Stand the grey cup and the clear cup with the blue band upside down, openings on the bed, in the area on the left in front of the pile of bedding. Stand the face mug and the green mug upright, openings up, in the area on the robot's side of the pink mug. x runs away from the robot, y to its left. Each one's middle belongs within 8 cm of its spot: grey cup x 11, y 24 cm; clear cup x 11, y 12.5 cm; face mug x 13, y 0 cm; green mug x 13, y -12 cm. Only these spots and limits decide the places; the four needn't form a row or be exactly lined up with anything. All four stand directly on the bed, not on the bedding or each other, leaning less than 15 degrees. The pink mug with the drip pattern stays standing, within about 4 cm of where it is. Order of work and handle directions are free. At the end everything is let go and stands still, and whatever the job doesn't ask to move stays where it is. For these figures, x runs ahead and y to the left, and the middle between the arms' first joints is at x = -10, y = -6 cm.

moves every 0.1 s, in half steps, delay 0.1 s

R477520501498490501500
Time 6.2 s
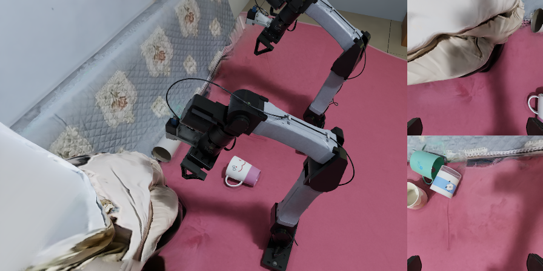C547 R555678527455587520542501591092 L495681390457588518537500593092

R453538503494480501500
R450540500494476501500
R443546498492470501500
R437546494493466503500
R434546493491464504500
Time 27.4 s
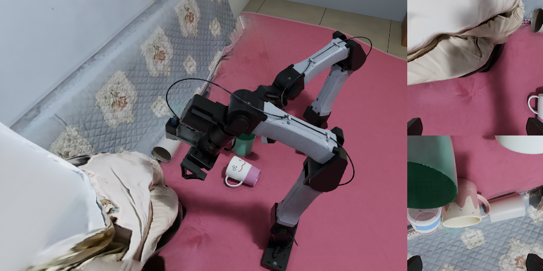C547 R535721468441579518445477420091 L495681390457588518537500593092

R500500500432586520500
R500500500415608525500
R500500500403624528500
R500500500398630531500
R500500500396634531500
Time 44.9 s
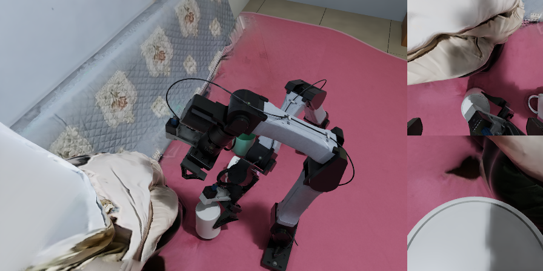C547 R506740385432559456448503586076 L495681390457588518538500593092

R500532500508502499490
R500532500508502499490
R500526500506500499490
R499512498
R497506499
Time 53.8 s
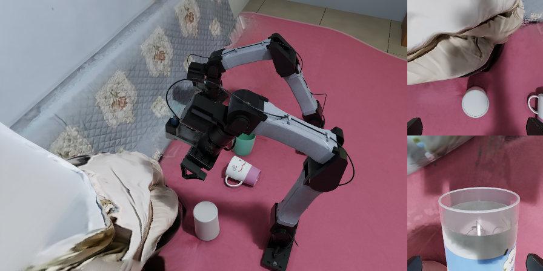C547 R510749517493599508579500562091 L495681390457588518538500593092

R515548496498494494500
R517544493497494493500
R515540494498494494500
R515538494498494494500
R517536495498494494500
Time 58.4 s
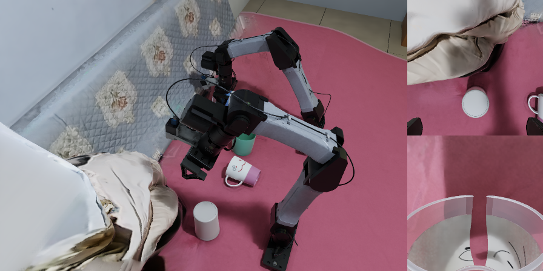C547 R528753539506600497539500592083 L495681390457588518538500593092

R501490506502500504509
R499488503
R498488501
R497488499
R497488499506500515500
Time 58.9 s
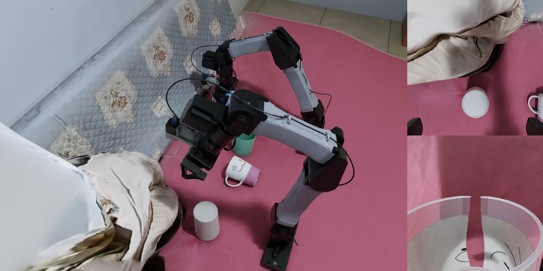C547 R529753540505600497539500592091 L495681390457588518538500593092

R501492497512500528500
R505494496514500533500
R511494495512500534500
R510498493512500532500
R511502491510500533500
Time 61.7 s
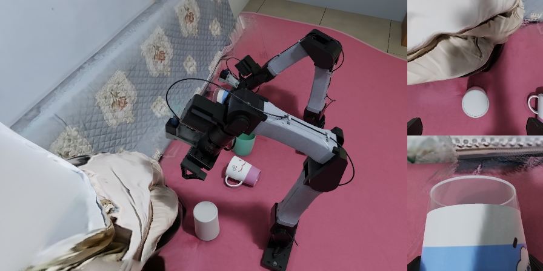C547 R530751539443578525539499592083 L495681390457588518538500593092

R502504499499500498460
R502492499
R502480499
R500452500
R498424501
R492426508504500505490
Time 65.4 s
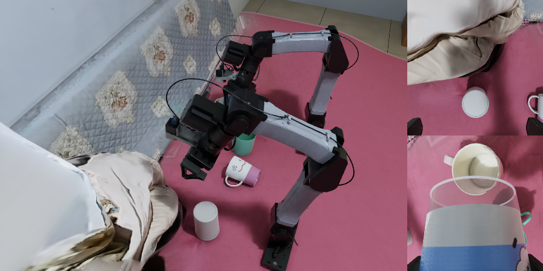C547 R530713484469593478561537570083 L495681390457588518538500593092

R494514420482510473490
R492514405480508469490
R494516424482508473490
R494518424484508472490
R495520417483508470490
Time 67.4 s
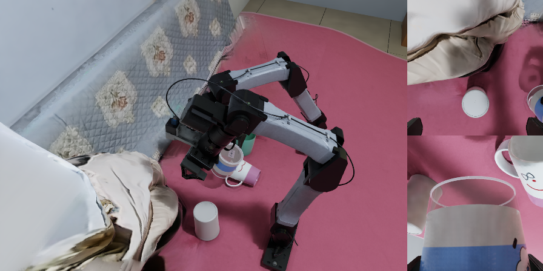C547 R523721426518583447584515552083 L495681390457588518538500593092

R506562432489502470490
R504570429488502468490
R509562444490502472490
R510564457492502477490
R507558466493502483490
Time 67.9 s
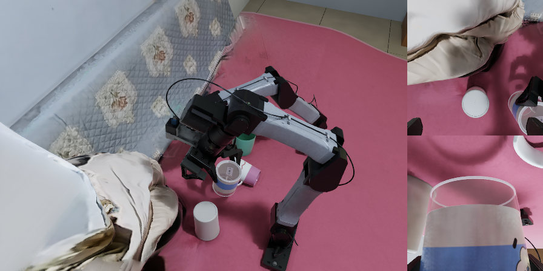C547 R522730416529577443586506550083 L495681390457588518538500593092

R512564471496500480490
R519568479499498477490
R521570482500498480490
R520560485500498485490
R521554489500498485490
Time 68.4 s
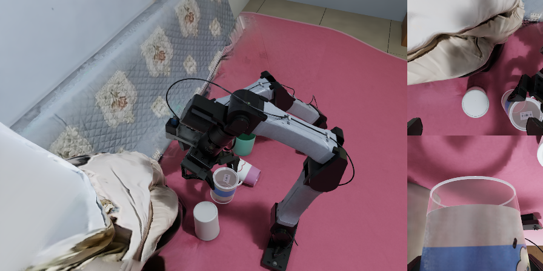C547 R520736413529574440587506549083 L495681390457588518538500593092

R527556491501498482490
R525554492502498484490
R525556492502498484490
R525558492502498484490
R527558491502498484490
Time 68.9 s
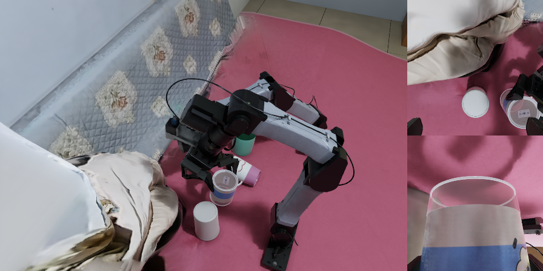C547 R520738413529574439587507549083 L495681390457588518538500593092

R527554493502498484490
R527548493503498481490
R527544493502498484490
R525542492502498484490
R525542492502498484490
R525540492502498484490
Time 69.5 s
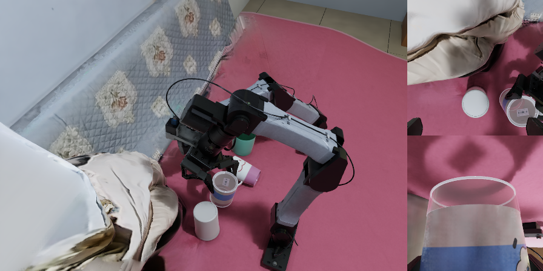C547 R520740413529574439587506550083 L495681390457588518538500593092

R524536494503500486490
R515524496502500490490
R506510498
R502506499
R501506502
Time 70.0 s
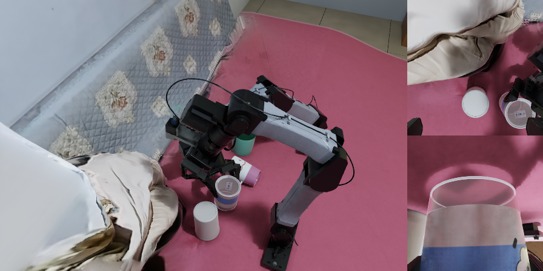C547 R523744412534572440587500550083 L495681390457588518538500593092

R501506502
R501506502
R501506502
R501506502
R501506502
R501506502
R501506502
R501506502
R501504502502500499514
R501506502502500499509
R499504503502500499508
R496496502
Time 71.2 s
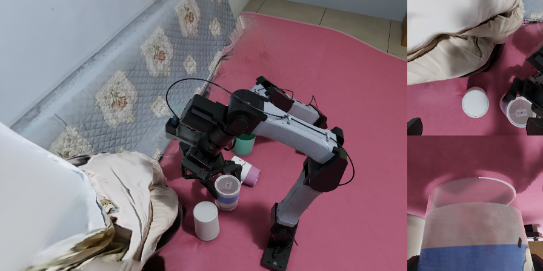C547 R524746412535572441587499550091 L495681390457588518538500593092

R494486501
R494484501
R489478509
R484470518
R474456531496500506500
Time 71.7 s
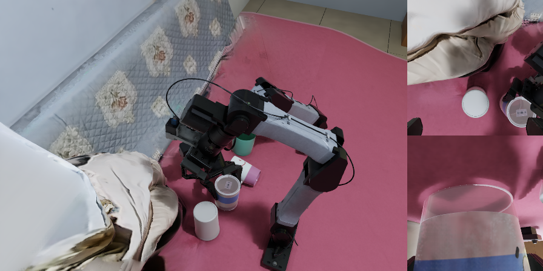C547 R524747412537572442586497550091 L495681390457588518538500593092

R460450543495500509500
R453444564499494518500
R453440574501488528500
R476444582507480536500
R497446584509474542500
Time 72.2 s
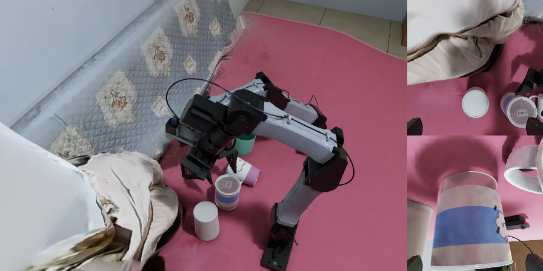C547 R519737422535575443586499551091 L495681390457588518538500593092

R528444581514468542500
R543436575512466543500
R534446555509472537500
R529466548509474531500
R530480544511476526500
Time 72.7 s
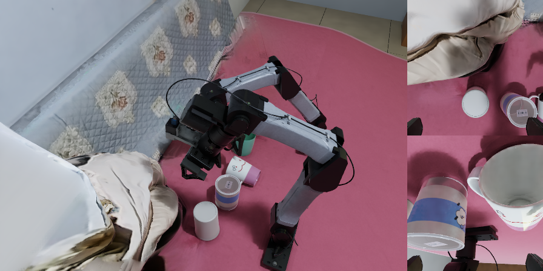C547 R526730435529584455576509564091 L495681390457588518538500593092

R531484541512476523500
R522478532508480523500
R518476527507480521500
R517478523508480518500
R515480520508480518500
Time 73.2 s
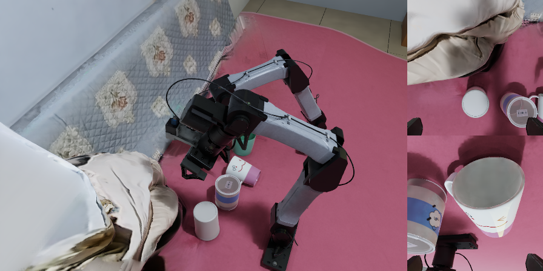C547 R532731441527589463568510573091 L495681390457588518538500593092

R516482517508480518500
R515480515508480518500
R514480513513474520500
R513482514518466521500
R509482511514472518500
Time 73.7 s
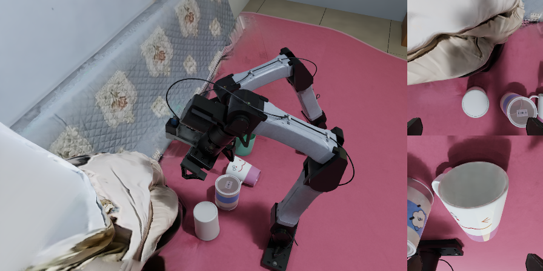C547 R535731443526593473558508581091 L495681390457588518538500593092

R505480511508482514500
R501478513505490511500
R501476508502492510500
R502476506499494509500
R504474505499494509500
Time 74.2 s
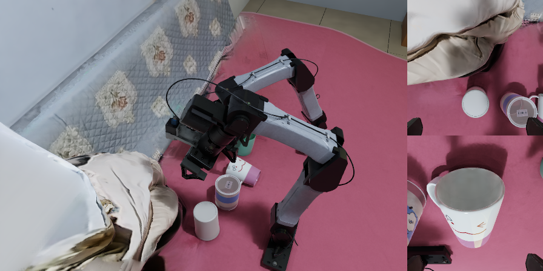C547 R535732444524595480551505586091 L495681390457588518538500593092

R503478503499496507500
R503486503
hold
hold
hold
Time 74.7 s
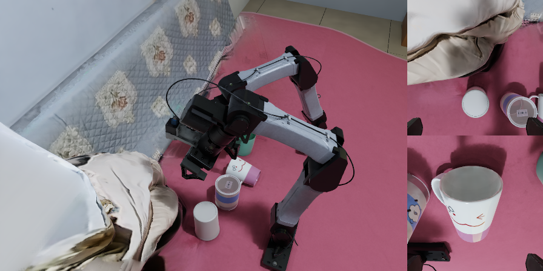C547 R535729444520596480549508587091 L495681390457588518538500593092

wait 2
R509530490
R516558480
R515560478
R516558480
R508554483500506500500
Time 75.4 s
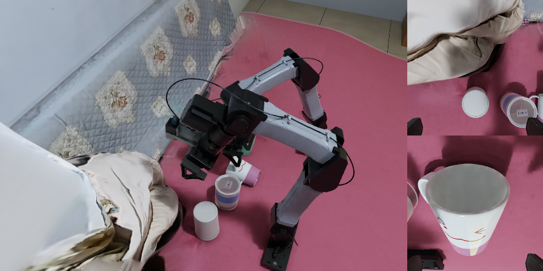C547 R538737442522596481547507588091 L495681390457588518538500593092

R508544488499506498500
R506538489499506498500
R503534488498508501500
R503532488498506501500
R504528489499506498500
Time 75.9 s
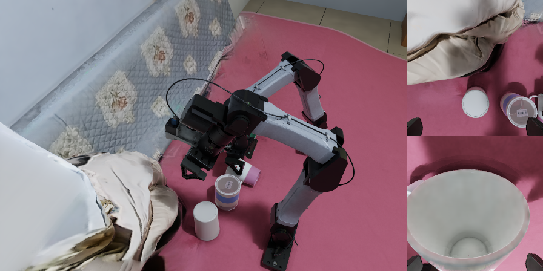C547 R540746440522596481547507588091 L495681390457588518538500593092

R501522491499506498500
R499522492499506498500
R499524492499506498500
R501526491499506498500
R501524493499506498500
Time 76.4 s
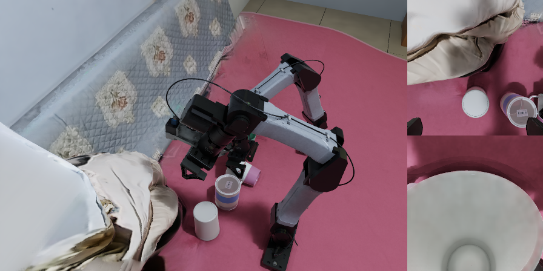C547 R541749439521596481547507588091 L495681390457588518538500593092

R501524493499506498500
R499518494498506496500
R498514494498506496500
R498512494
R496512495
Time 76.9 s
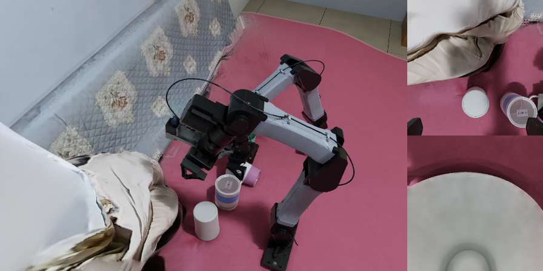C547 R542751439521596481547507588091 L495681390457588518538500593092

R496512495
R496512495
R496512495
R498512496
R499510498
R499504498
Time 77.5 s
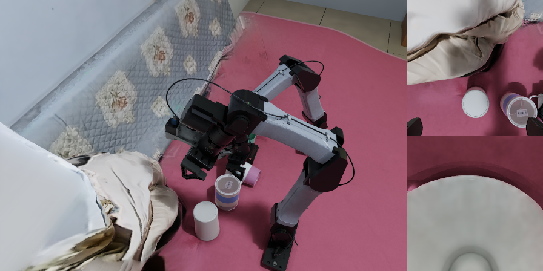C547 R541752439521596480549507587091 L495681390457588518538500593092

hold
hold
hold
R498500501501500502460
R498500501501500502460
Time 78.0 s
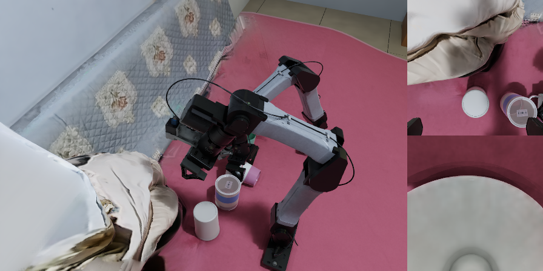C547 R542753438522596480549507587081 L495681390457588518538500593092

R501500502502498499460
R501500502502498499460
R499500503502498499460
R498488501
R498476501
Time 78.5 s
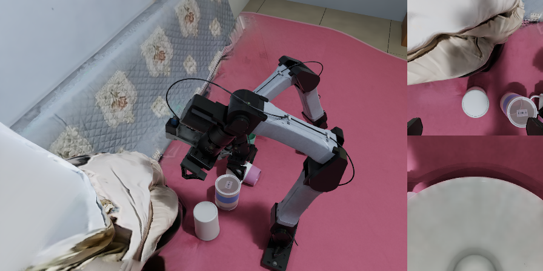C547 R541753438522596480550507587071 L495681390457588518538500593092

R497448499
R491424495
R486434493495500509490
R483454492494500511490
R489466496496500511490
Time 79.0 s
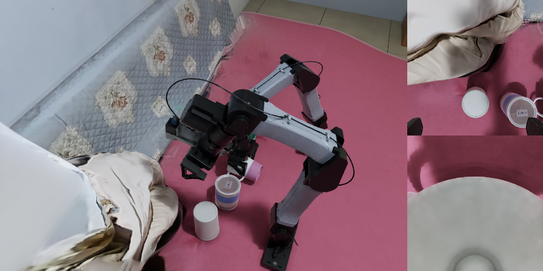C547 R542747439525595482550503587071 L495681390457588518538500593092

R489466496496500511490
R489466496496498511490
R491466495496500511490
R491468495495500509490
R494476496496500506490
R497490497
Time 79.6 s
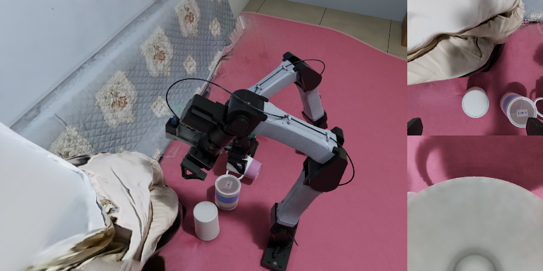C547 R541743438522596480550507587071 L495681390457588518538500593092

hold
hold
hold
R499494509506496515490
R497486519513494529490
R499482529518492542490
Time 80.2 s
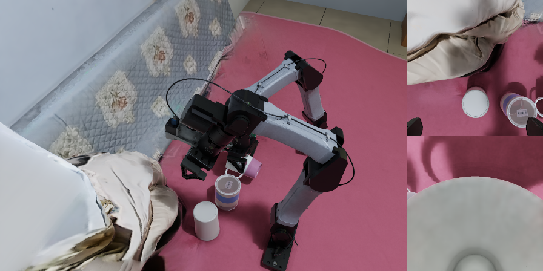C547 R540742438518596480548509587071 L495681390457588518538500593092

R501488537522494545490
R501500543525496544490
R499508544527496543490
R497512543527496543490
R493512540526496545490
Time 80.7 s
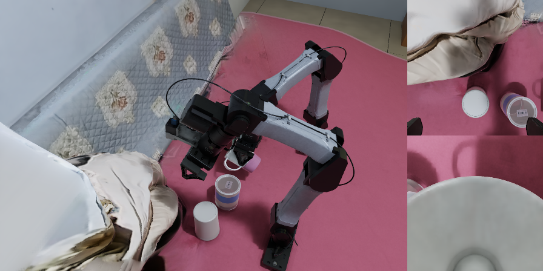C547 R539736442485598488539517590071 L495681390457588518538500593092

R492512536526498545490
R492512536526496545490
R490514533528496545490
R489516531530496546490
R488520527530498546490
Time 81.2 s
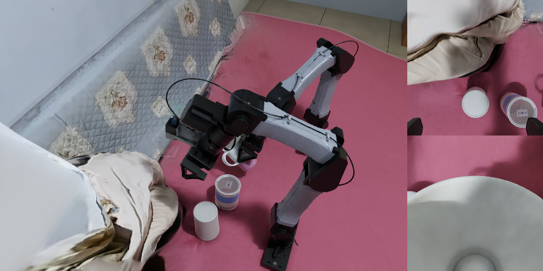C547 R536735444453588494529522593071 L495681390457588518538500593092

R488520527532498545490
R488522527535500546490
R489522524535502546490
R488524523537504545490
R488528523538508543490
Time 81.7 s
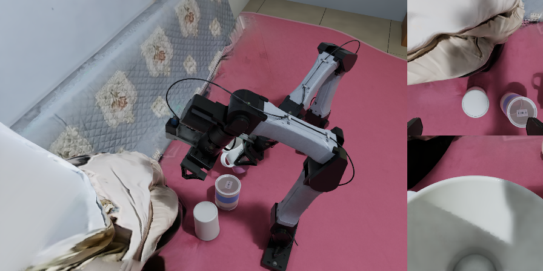C547 R532736442425566499519522596071 L495681390457588518538500593092

R492540521542510537490
R497554523544512531490
R499556524542512528490
R500556526543514525490
R506556530538512512490
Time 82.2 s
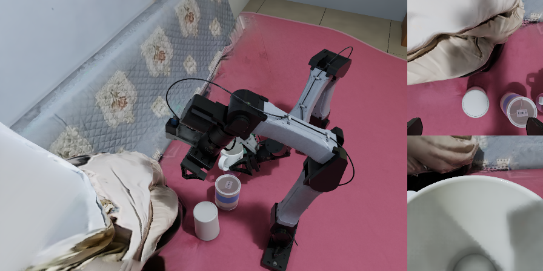C547 R527738438409540507515518597071 L495681390457588518538500593092

R512558534531510502490
R514550533523508499490
R514546527519506498490
R515544524516504497490
R514544522515504496490
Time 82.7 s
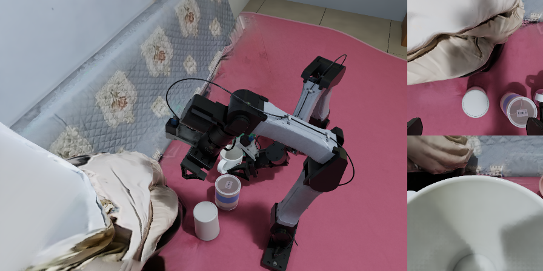C547 R526742439407534513518510598071 L495681390457588518538500593092

R514546522515504496490
R514546522514504496490
R514542522513504494490
R517536523513504494490
R516532522513504494490
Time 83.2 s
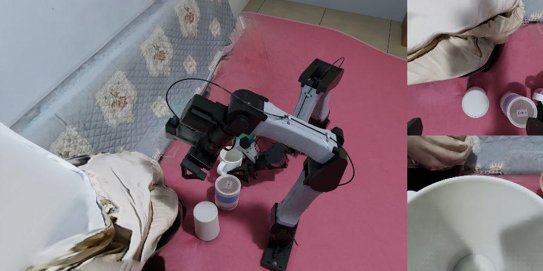C547 R526745440407534514518509598071 L495681390457588518538500593092

R516532522513504494490
R516532522513504494490
R514532522511504495490
R512526519509502496490
R507516512506502499490
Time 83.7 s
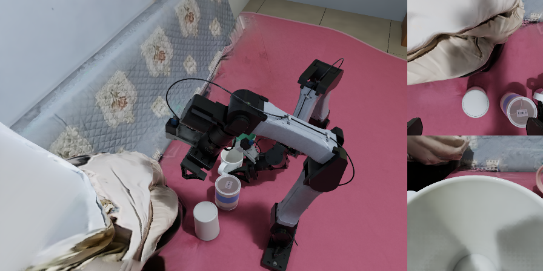C547 R528747441408535516519505598071 L495681390457588518538500593092

R502504504
hold
hold
hold
hold
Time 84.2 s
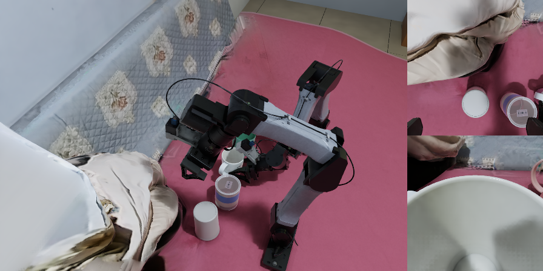C547 R528749442408535518520504598071 L495681390457588518538500593092

R500500500500500500522
R500500500499500498522
R500500500499500498518
hold
hold
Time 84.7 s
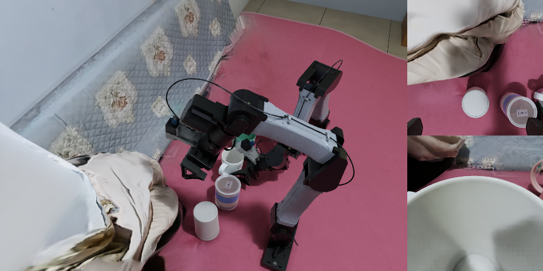C547 R528749442408535518520503598091 L495681390457588518538500593092

hold
R513498494
R527498491
R546494487
R561490489495502504500
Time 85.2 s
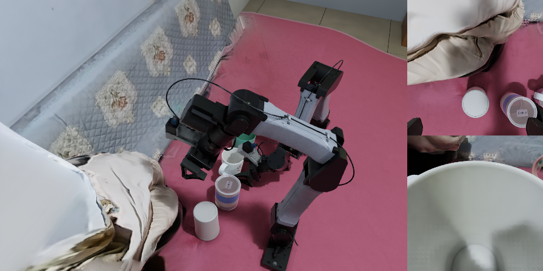C547 R531750441409537517518500598091 L495681390457588518538500593092

R562476493490504507500
R559466495488508507500
R550450496484510509500
R543440493481510510500
R532428484478508514500
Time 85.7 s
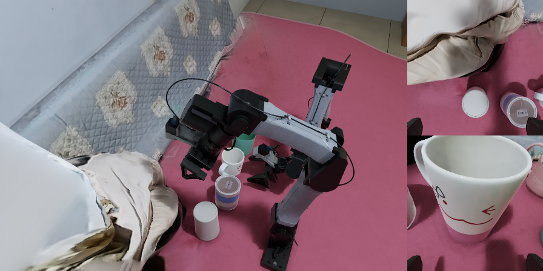C547 R546749441410539518516493598091 L495681390457588518538500593092

R527424476476508515500
R528426473478506514500
R528430475478506514500
R515444478476506515500
R502458480476508515500
